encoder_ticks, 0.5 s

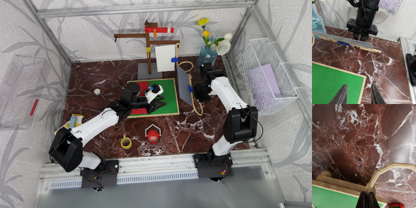R joints 6 94 77 -65 -8 86, 321 -246 134, 13 16 -98, -97 -17 -16, 8. L joints -41 84 57 2 34 9, 262 -50 235, 19 -92 -36, -97 -23 10, 33. Camera -135 4 987, 45 -2 -89, -7 -100 -1
2118,3119,2923,1310,1955,3025,8,1582,3004,2693,2071,2440,2151,33

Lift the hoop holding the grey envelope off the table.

2124,3105,2979,1319,1638,3062,0,1591,2993,2598,2271,2543,2037,34
